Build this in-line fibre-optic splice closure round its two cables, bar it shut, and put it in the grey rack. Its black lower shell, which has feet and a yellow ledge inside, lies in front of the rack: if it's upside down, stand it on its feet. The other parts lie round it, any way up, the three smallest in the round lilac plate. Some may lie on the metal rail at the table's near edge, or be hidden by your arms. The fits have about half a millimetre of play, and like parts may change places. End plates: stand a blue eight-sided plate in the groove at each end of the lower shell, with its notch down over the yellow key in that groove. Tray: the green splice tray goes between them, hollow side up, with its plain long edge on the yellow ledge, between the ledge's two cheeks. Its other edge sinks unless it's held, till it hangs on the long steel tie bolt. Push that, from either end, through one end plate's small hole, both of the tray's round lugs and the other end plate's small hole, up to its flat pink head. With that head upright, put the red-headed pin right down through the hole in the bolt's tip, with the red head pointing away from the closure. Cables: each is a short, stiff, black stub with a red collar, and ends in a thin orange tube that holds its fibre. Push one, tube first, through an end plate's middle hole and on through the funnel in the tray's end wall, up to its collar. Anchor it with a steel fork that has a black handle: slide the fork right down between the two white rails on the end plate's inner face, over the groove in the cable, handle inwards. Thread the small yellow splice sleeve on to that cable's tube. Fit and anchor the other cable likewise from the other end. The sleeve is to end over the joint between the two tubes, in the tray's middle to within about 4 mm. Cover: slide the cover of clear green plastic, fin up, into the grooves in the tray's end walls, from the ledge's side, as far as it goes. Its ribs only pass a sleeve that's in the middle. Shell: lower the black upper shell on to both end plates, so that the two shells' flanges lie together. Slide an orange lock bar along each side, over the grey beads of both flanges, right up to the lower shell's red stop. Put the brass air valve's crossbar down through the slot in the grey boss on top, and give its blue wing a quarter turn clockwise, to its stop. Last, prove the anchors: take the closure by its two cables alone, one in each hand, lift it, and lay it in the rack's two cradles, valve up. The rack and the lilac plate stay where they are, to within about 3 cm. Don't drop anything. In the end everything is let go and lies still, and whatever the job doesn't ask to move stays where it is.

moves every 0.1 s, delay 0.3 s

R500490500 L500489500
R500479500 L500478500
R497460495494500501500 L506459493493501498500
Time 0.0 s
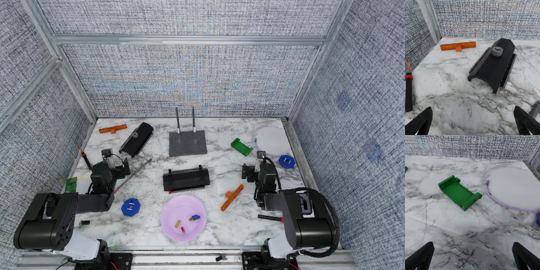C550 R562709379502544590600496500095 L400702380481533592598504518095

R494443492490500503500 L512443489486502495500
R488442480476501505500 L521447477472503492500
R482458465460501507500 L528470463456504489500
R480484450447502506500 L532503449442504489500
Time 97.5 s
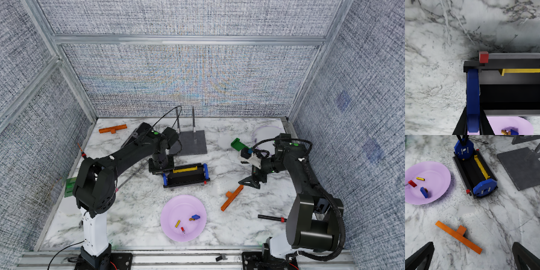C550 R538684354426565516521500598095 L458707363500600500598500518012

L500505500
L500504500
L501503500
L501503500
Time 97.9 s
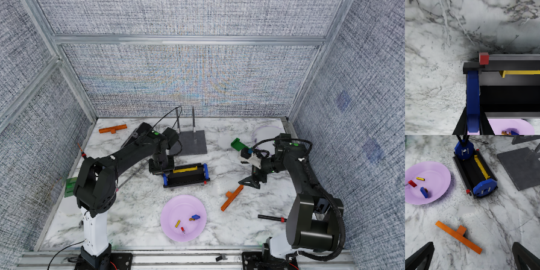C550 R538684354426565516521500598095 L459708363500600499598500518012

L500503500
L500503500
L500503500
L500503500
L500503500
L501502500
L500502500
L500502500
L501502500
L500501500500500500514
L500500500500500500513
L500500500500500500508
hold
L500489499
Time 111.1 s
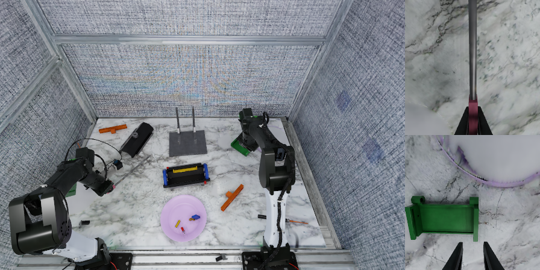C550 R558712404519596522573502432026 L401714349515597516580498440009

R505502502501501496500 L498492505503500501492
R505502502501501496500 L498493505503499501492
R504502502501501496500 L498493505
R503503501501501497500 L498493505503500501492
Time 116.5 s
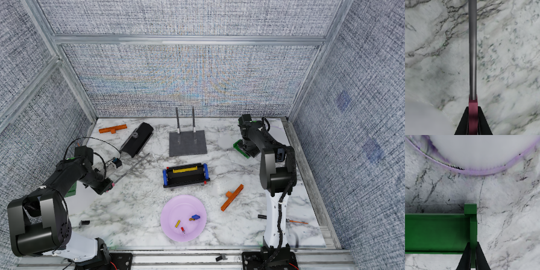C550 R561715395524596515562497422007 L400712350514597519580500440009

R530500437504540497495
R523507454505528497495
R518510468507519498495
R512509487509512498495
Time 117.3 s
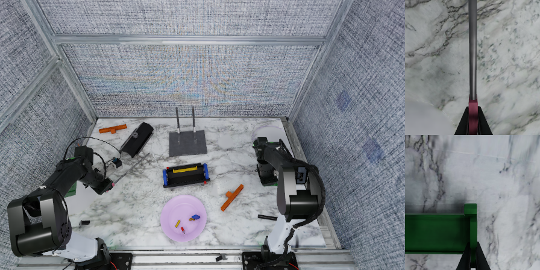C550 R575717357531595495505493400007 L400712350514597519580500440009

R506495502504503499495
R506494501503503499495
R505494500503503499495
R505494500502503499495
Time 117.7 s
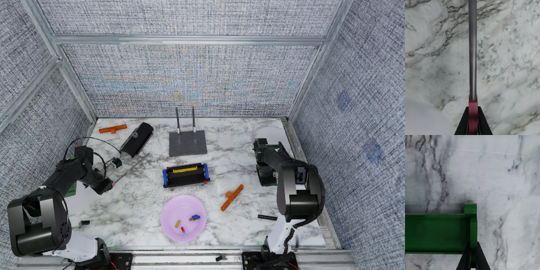C550 R575719359531595499504497400007 L400712350514597519580500440009

R505494500502503499495
R505494499502503499495
R505494499502503499495
R505494499502503499495
R505494499502503499495
R505494499502503499495
R504494499502502499495
R503494499
R502495500
R502495500
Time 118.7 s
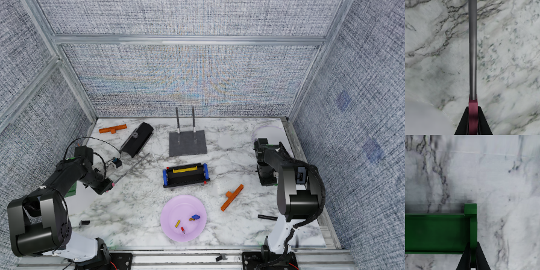C550 R576719360531595499502498400007 L400712350514597519580500440009

R502495500
R501495500
R501495500
R501495500
R501495500
R501495500
R501495500
R501497500
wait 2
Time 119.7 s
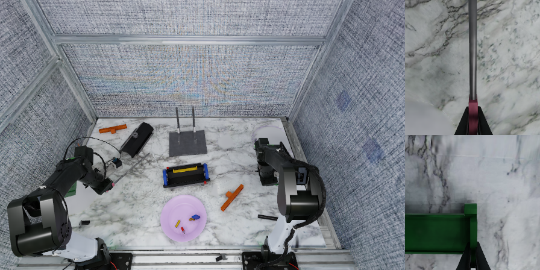C550 R577719360532595500502499400007 L400712350514597519580500440009

hold
R500502499
R501505499
R501507499
R501508500
R501508502
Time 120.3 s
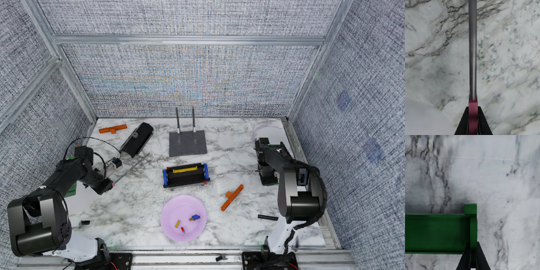C550 R577718359532595500502500400007 L400712350514597519580500440009

R500508502
R500507503
R500506502
R500505502
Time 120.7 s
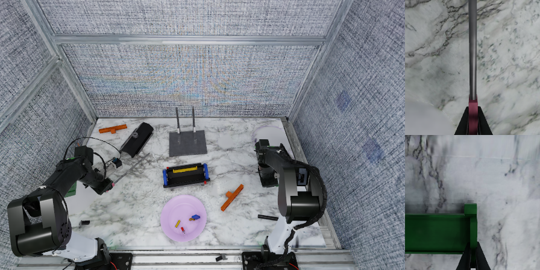C550 R577720359532595500501500400007 L400712350514597519580500440009

R500505502
R500505501
R500505501
R500505501
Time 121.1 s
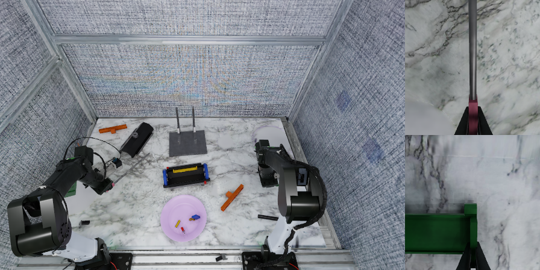C550 R577720359532595501501501400007 L400712350514597519580500440009

R500505500
R500504500
R500505500
R500504501
R500504501
R500504501
R501502500499500500520
R501500499500500500520
R501500499500500500516
hold
R500489499
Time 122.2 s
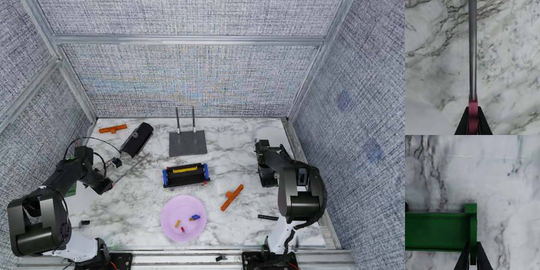C550 R577720359532595501501501400017 L400712350514597519580500440009

R500478499
R500465501497493501500
R500455505495486501500
R499461508490473502500
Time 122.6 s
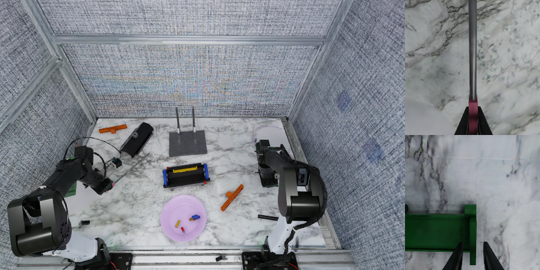C550 R578720359532595501501501400026 L400712350514597519580500440009

R498473505484462503500
R498485503480454504500
R497491503479450505500
R496497505479447506500
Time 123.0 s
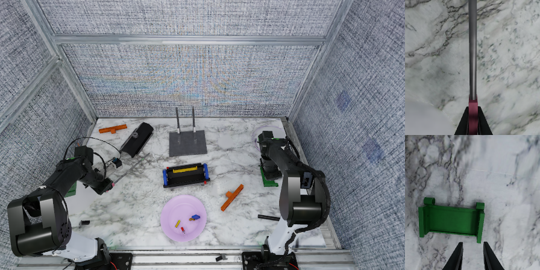C550 R578708362532595504514499401026 L400712350514597519580500440009

R494500506479446507500
R494501508480445507500
R494501510481445507500
R494501511482445507500
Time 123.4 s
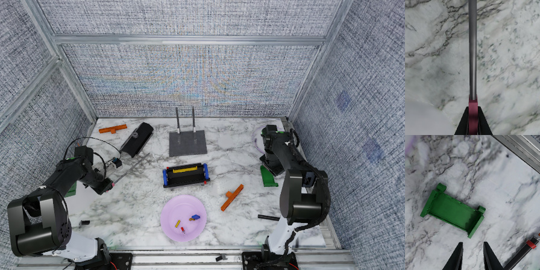C550 R580703364530595502556484418026 L400712350514597519580500440009

R494501511483445508500
R494502511484444508500
R495502511485444508500
R495503512486444508500
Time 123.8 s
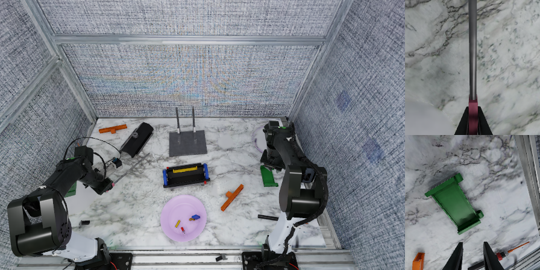C550 R580702366527596500585476453026 L400712350514597519580500440009

R494504513486444508500
R494505514487444508500
R493506514488443509500
R494506514489443509500
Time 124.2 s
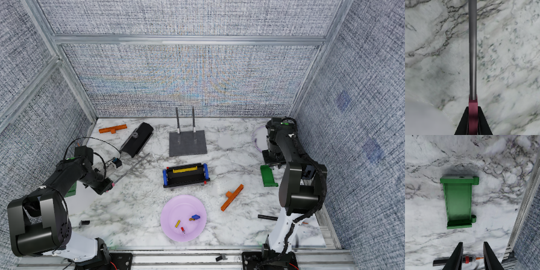C550 R581700370523597500597477510026 L400712350514597519580500440009

R494506514489443509500
R493507515490443509500
R492509516490443509500
R492511515491445509500
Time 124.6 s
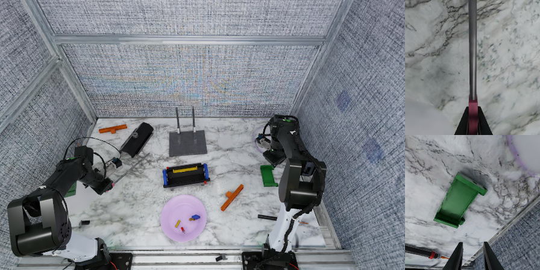C550 R583700373520598500583483554026 L400712350514597519580500440009

R491512515492447509500
R491514515493452509500
R491517517494457509500
R491524515495470508500
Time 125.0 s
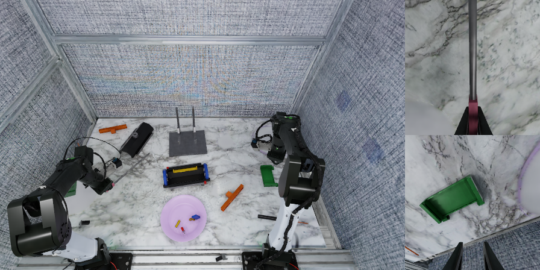C550 R584701378516599501540492591026 L400712350514597519580500440009

R492532513496481508500
R491531510498489507500
R491530507499494507500
R491523504499496506500
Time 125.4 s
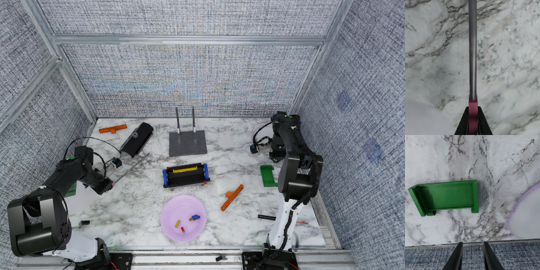C550 R584705382513599501505498600026 L400712350514597519580500440009

R491517503499497506500
R491514503499498506500
R491513502498498506500
R491513500497498507500
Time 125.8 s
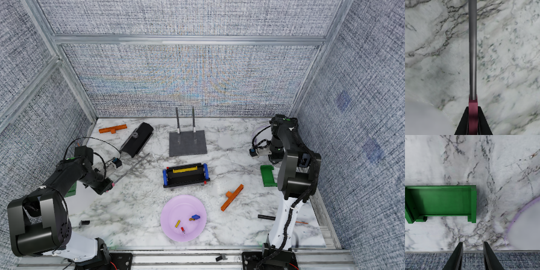C550 R584710384512599501500499600026 L400712350514597519580500440009

R490513500497498507500
R490513500497498506500
R490513500497498506500
R490512500497498506500
R490513500497498506500
R490513500497498506500
R490512500497498506500
R490513500497498506500
R490513500497498506500
R490512500497498506500
R490512500497498506500
R490513500497498506500
R490513500497498506500
R490513500497498506500
R490512500497498506500
R490513500497498506500
R491511500498498506500
R492507501499498505500
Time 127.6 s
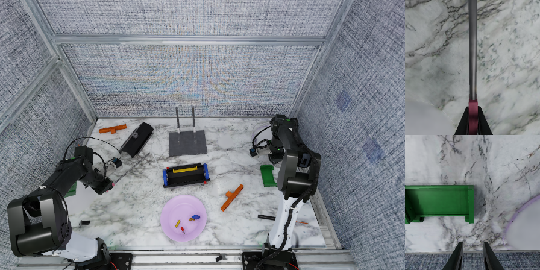C550 R584710384511599502500498600026 L400712350514597519580500440009

R493507501499499504500
R493506500499499504500
R493506500499499504500
R493506500499499504500
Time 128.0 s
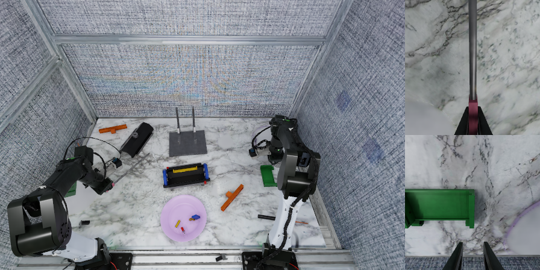C550 R583711384510599501499499600026 L400712350514597519580500440009

R493507500499499504500
R493507500499499504500
R494506500498499504500
R495506500498499503500
R495506500498499503500
R496504500499499503500
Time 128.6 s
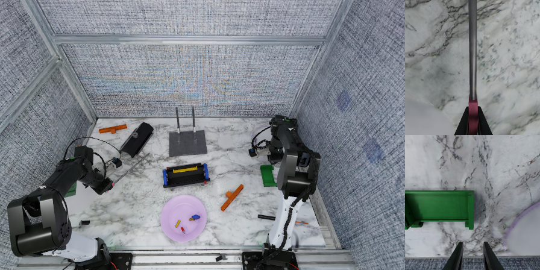C550 R583711384509600502499498600026 L400712350514597519580500440009

R496503500
R496503500
R496503500
R496503500
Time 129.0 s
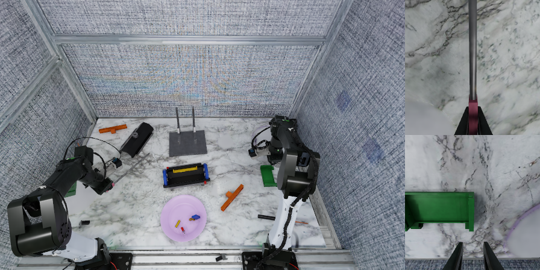C550 R583712384508600501499499600026 L400712350514597519580500440009

R497503500
R498503499
R499503499
R499501499
hold
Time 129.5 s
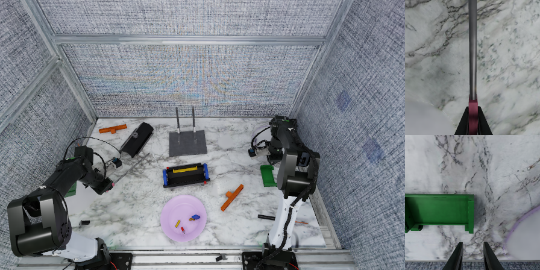C550 R582712384507600501498499600026 L400712350514597519580500440009

hold
R501506499
R502512499
R502517498499501499500
R503520499
R502519500
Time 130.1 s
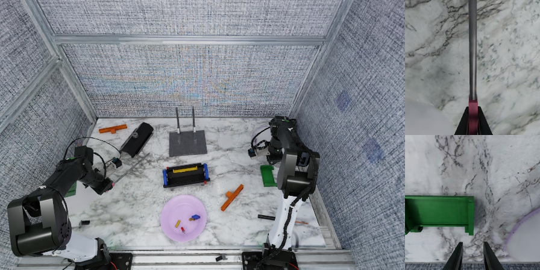C550 R582713384506600501498499600026 L400712350514597519580500440009

R503517502
R503513502
R503511503
R503507502
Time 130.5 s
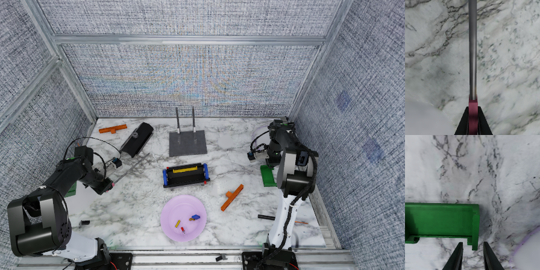C550 R582719383506600499498501600026 L400712350514597519580500440009

R503505501
R503503500
R502502500
R502502500
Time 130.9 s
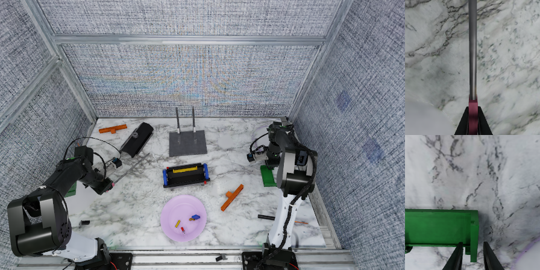C550 R582721384506600500498500600026 L400712350514597519580500440009

R502502499
R502502499
R502502499
R502502499
R502502499
R502501499
R502501499
R502501500
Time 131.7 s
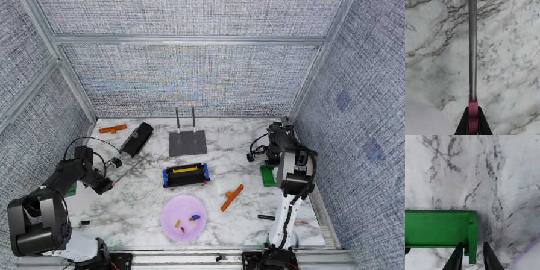C550 R582722384506600500498500600026 L400712350514597519580500440009

R502501500
R502500500
R502500500
R502500500
R502500500
R502500500
R502500500
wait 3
R500500500500501500474
R500500500500500500474
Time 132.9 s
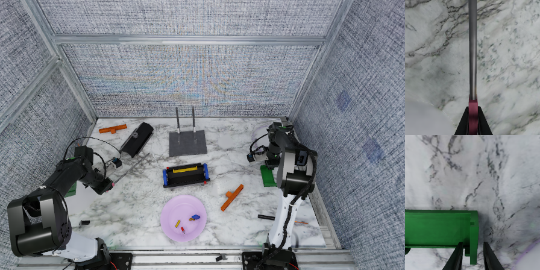C550 R582722384507600500498500600026 L400712350514597519580500440009

R500500500500500500491
R500500500500500500495
R500500500500500500495
R500500500500500500495
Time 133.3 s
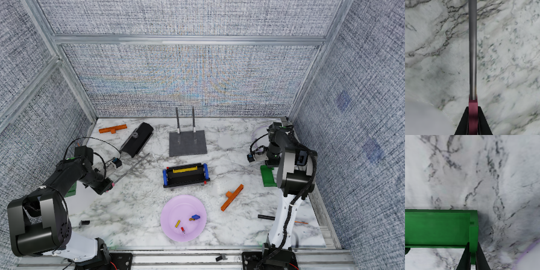C550 R582722384507600500499500600007 L400712350514597519580500440009

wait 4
R500488500 L495501497499505501492
R500477500 L490501495499511501492
R492457498500504500495 L484502492498521501492
R483440497501508501495 L482502491497529501492
R467428491501517502495 L484505490497537499492
R451420486502524502495 L488507487496543497492
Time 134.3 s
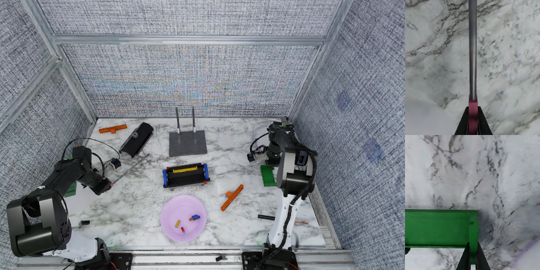C550 R582720384507600500499501600007 L398712350514597519578501437009

R435421480502532503495 L492508486497543495492
R428425476503539504495 L496507486498541494492
R425438473504546506495 L502508487498535493492
R424447472505551508495 L507510488498529493492
